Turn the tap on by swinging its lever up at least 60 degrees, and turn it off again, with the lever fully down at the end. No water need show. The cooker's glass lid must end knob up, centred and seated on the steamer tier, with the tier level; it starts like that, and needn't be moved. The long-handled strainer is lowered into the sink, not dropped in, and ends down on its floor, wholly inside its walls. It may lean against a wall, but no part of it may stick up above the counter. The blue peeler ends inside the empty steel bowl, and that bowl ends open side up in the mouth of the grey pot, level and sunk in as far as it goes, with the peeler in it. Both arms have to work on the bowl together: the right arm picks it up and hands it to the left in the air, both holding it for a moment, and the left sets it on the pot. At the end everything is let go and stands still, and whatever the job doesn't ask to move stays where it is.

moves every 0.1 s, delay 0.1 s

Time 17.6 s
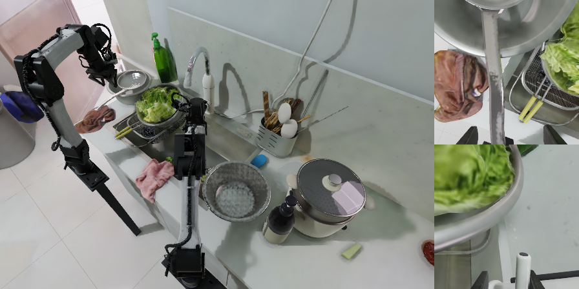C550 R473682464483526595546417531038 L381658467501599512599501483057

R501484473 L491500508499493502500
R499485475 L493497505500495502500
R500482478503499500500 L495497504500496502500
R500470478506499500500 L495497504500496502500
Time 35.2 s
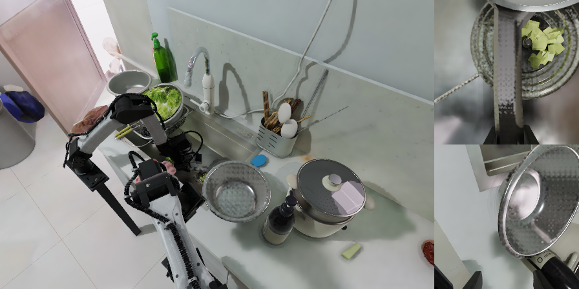C550 R488660326542585532567447552045 L465756417539592504498505400022

L503503500496501496490
L503503499496501496490
L503503499496501496490
L502503499497501497490
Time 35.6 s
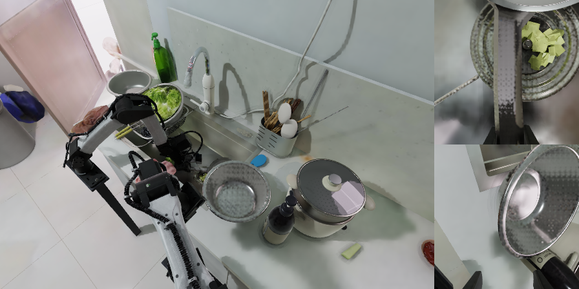C550 R488660326542585532567447552045 L466756417541591503498504400022

L501502499498501498490
hold
hold
hold
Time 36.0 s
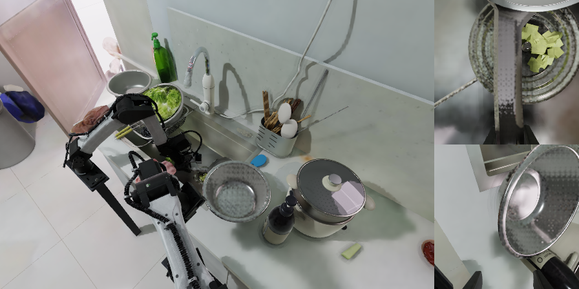C550 R488660326542585532567447552045 L466757417543590500497502400022

hold
hold
hold
R503507502 L499500500500500501525
R506515505 L499500500500500501525
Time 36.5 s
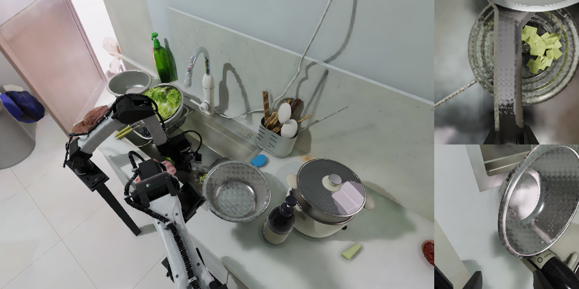C550 R488660326542585532567447552045 L466757417543590500497502400025

R510528509 L499500500500500501521
R514539512 L496502500
R511533512 L495502499
R510532517502498501500 L495498499
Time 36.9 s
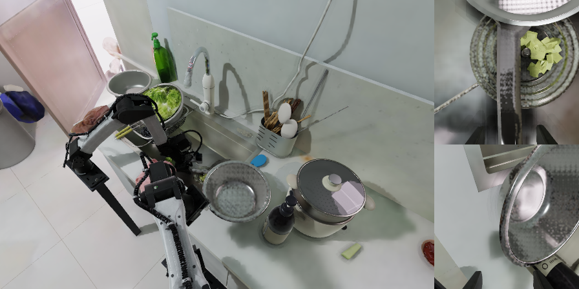C550 R492670327544585529567448552045 L467756417544590500497502400045

R510534520503497501500 L495494499
R509530516503498501500 L495493500
R509529516503497501500 L495481500
R509527518504497501500 L495469500499499502500
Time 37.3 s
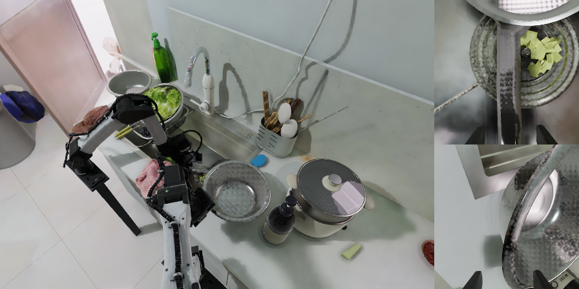C550 R495678331543585530567448553045 L467756417543590500497502400045

R509526515 L496454501497496501500
R507521513 L496446501495494501500
R504513511502498501500 L493455499493494502500
R503510508 L488459497489491504500
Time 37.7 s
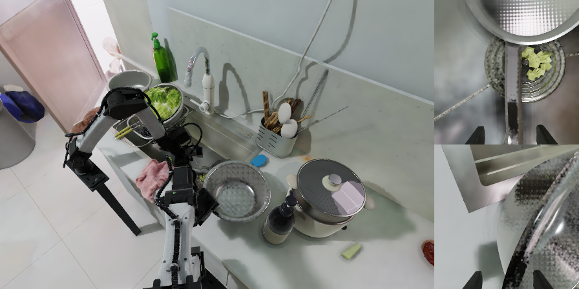C550 R497684335542585532566447553045 L470740420547588500499501400045

R502509504 L483462495485488506500
R502510501 L483464494485487506500
R502510499 L485458494485486504500
R502509498 L487454493484484504500
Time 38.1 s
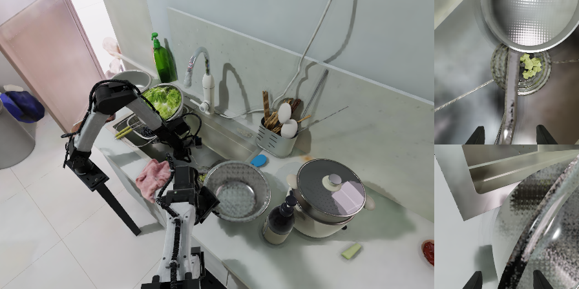C550 R498684336542585533566447553045 L468731420545589496509491401045

R502508498 L487458492484485504500
R502508498 L486456492484484504500
R502508498 L487454491483483504500
R502507498 L488456491485485503500
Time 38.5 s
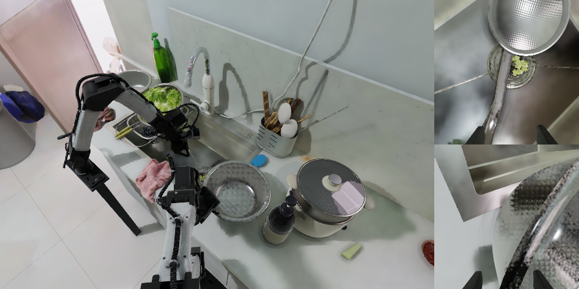C550 R498685336542585532566447553045 L466720419544589491522479405045

R501504499500501500460 L489452490485484502500
R500501500501500500460 L489450489484483502500
R500500500501500500477 L490454489485484502500
R500499500501500500491 L489452487485483501500
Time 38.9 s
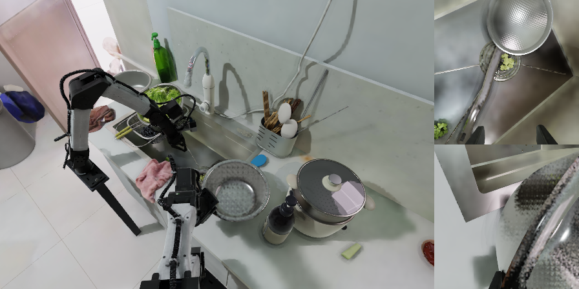C550 R498686335541585532567448553011 L464707417546588486535468412045

R500499500501500500491 L488451485485482501500
R500499500501500500491 L487454485486483502500
L484454483486483502500
L482456481485482502500
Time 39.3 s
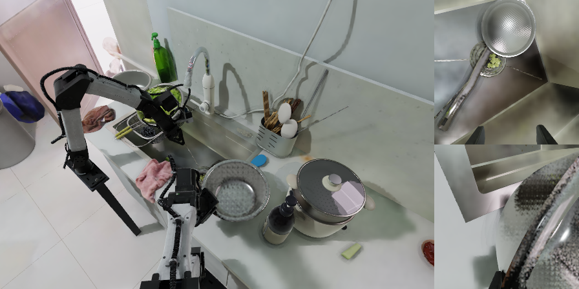C550 R498686335541585532567447553011 L462694415550585484546459422045

L482459481486483502500
L481459478486483502500
L479461474485483503500
L479466474485484503500
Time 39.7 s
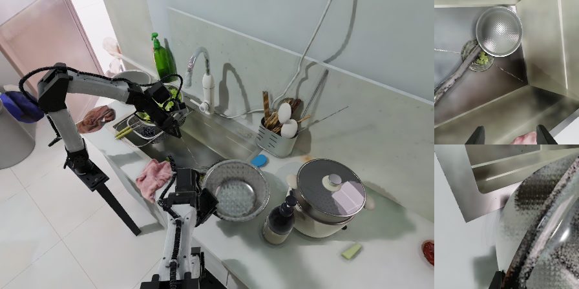C550 R498686335541585533567447553011 L459679412555582485558449436045

R501496500 L478465471485483503500
R501494500 L477466469484483503500
R501492500 L477469470485484504500
R502482500 L474465468484482503500
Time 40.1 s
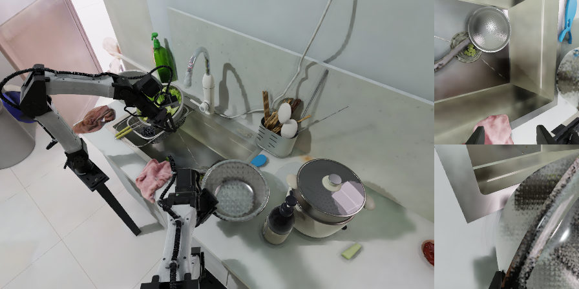C550 R498686335540585533567448553011 L457668407559579484564442449045

R502472501 L472461466483480503500
R502458502 L472458466483479502500
R503447505 L473460470484479502500
R503451503502501498491 L479471479488482504500
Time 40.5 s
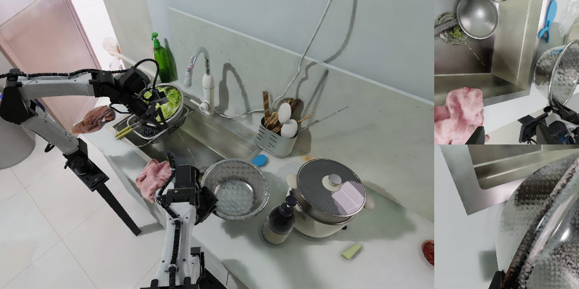C550 R497679335540586532567449553011 L451655397563576482569435469045

R503461500 L484478487491484504500
R504477496 L489486494495488503500
R504485496498501498491 L490492497498492502500
R503489499 L492493498500495501500
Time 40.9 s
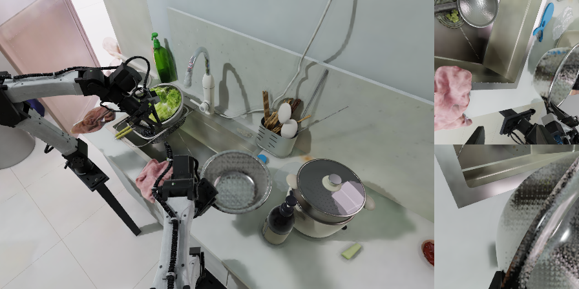C550 R497672335540586532567449554011 L449651394563576482574435482045

R503488502 L493493498501496501500
R503487505503501498491 L494493498501497500500
R503486505503501498491 L494493498501497500500
R503488505503501498491 L496493499
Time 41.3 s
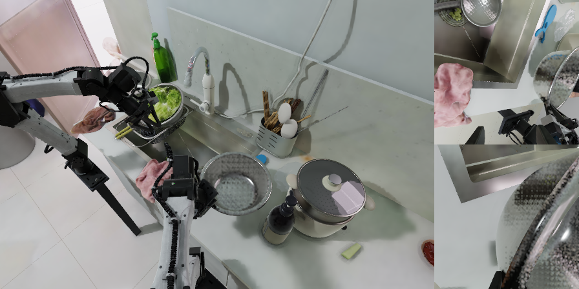C550 R497670335540586532567449554011 L447650393563576483575435484045

R503493503 L497495500
R503498500 L499498501
R503500499
R503500500
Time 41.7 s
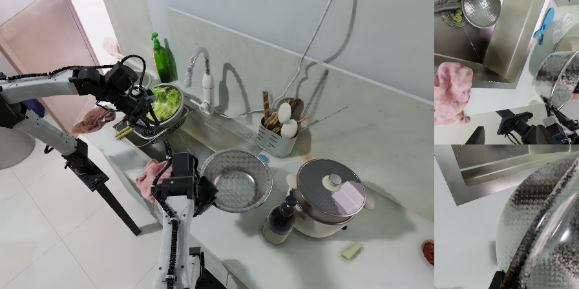C550 R497669335540585533567448553011 L447650394563576485575436484045

hold
hold
hold
hold
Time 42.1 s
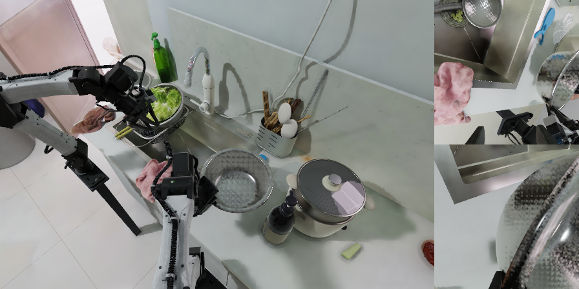C550 R498669335541585532567447553011 L447650394563577485575436484045

hold
R499500502500498500491
R497500504500496500491
R494499510500491500491
R491498516500486500491
R487497523501480501491
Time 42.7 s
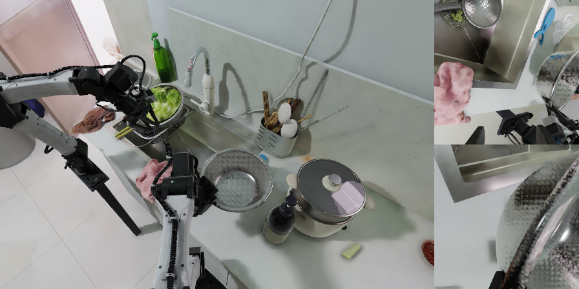C550 R498669336541585532562448558011 L447650394563577485575436484045

R482496530502475502491
R479494534503472504491
R478493536504470504491
R477492537504470504491
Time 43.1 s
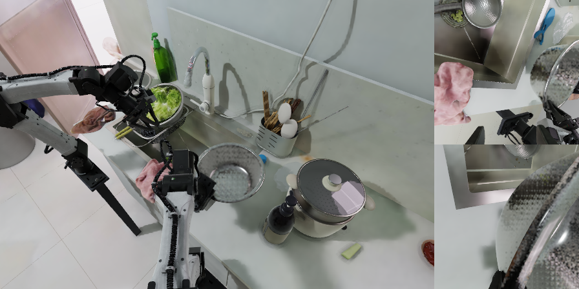C550 R495669341534586538549449571011 L447650394563577485575436484045

R476492538504469504491
R475491539505468505491
R475490539505468505491
R478490531506475505491
